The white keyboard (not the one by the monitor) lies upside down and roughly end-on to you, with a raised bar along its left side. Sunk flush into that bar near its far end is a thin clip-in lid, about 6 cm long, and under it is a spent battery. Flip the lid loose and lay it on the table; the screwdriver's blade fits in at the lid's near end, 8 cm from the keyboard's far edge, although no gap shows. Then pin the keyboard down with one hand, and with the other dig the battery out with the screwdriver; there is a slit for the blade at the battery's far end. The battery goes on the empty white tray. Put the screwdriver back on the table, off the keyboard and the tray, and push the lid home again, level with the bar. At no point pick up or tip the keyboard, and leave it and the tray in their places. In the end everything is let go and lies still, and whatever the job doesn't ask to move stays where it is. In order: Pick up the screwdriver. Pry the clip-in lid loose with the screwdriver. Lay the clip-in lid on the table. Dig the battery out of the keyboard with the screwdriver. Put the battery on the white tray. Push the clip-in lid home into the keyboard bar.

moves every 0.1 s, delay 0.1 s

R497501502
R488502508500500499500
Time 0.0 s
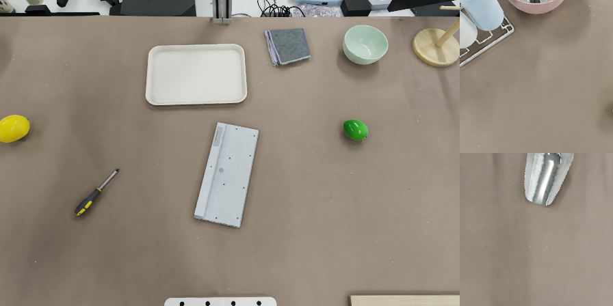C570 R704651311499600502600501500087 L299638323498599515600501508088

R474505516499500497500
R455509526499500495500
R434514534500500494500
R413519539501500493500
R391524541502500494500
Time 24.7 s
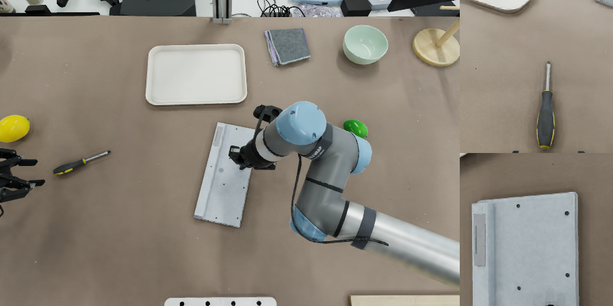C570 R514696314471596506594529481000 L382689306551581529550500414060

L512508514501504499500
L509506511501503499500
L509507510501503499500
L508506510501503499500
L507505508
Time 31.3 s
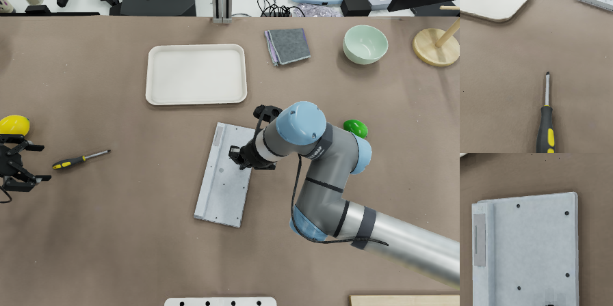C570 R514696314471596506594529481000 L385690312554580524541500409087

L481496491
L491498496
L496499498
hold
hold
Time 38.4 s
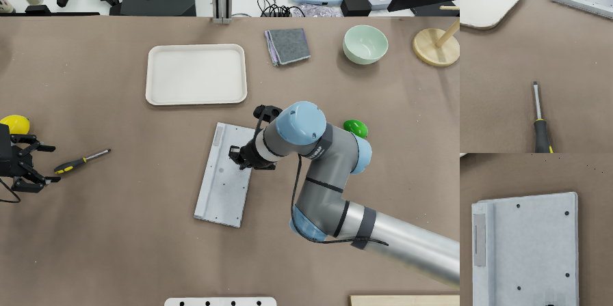C570 R514696314471596506594529481000 L393691312558579521535500406087

hold
hold
L486498495500499501500
L460493483499495504500
L448490477498493505500
L454491480498494505500
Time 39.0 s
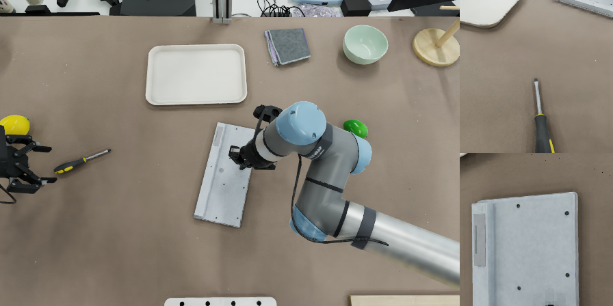C570 R514696314471596506594529481000 L391691312557579522536500407087

L467493486499495504500
L482496492499497502500
L491498496
L496500498
hold
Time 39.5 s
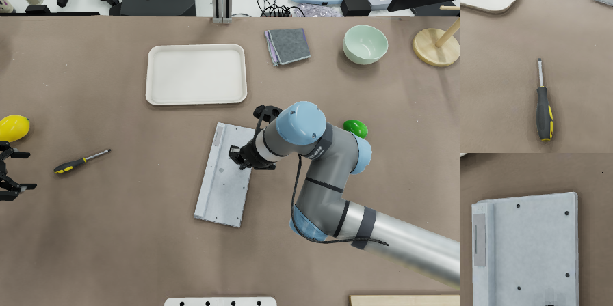C570 R514696314471596506594529481000 L380688307552582523541500409087

hold
hold
hold
hold
L505502502501500499460
L510505504501499499460
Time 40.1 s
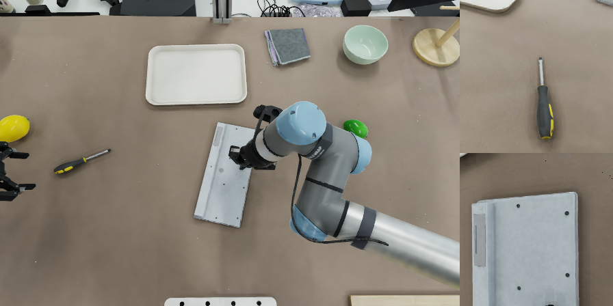C570 R514696314471596506594529481000 L380688307552582524541500409087

L514507506501499498460
L517509508
L518509509501498498467
L518509509501498498482
L514507507501498498494
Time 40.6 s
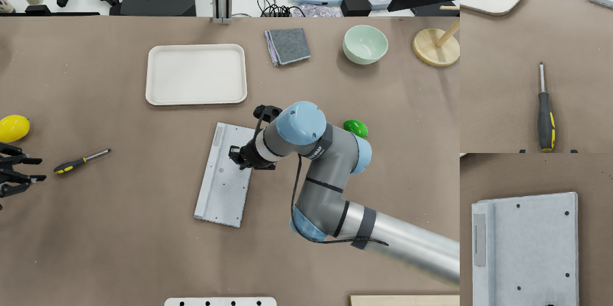C570 R514696314471596506594529481000 L384690309553581525542500409047

L513507506501498498494
L512507505
L510507504
L510507504
L510507504
